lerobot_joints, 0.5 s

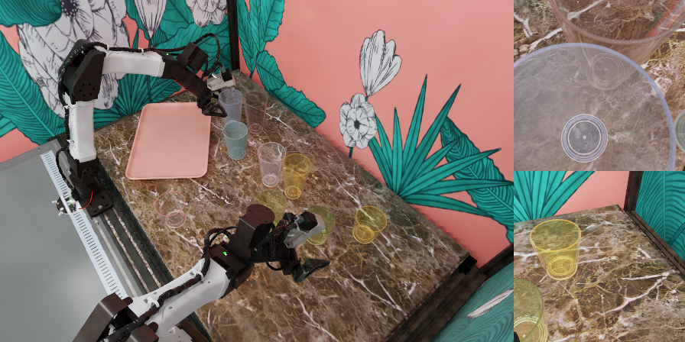R joints 14 66 31 11 35 12, 355 -315 177, 86 -37 -35, -38 -92 4, 92. L joints 5 110 82 -26 25 26, 493 276 115, 56 -37 -74, -50 -86 5, 92. Camera 39 -508 873, 38 50 -78, 79 -61 0
{"right_j1.pos": 14.4, "right_j2.pos": 65.8, "right_j3.pos": 30.9, "right_j4.pos": 10.9, "right_j5.pos": 34.7, "right_j6.pos": 11.6, "right_grip.pos": 100, "left_j1.pos": 4.9, "left_j2.pos": 109.8, "left_j3.pos": 82.3, "left_j4.pos": -26.4, "left_j5.pos": 24.6, "left_j6.pos": 26.2, "left_grip.pos": 100}

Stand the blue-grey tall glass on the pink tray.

{"right_j1.pos": 32.9, "right_j2.pos": 74.8, "right_j3.pos": 48.0, "right_j4.pos": -7.0, "right_j5.pos": 33.9, "right_j6.pos": 18.3, "right_grip.pos": 100, "left_j1.pos": 3.3, "left_j2.pos": 114.5, "left_j3.pos": 84.1, "left_j4.pos": -19.1, "left_j5.pos": 21.6, "left_j6.pos": 23.1, "left_grip.pos": 100}
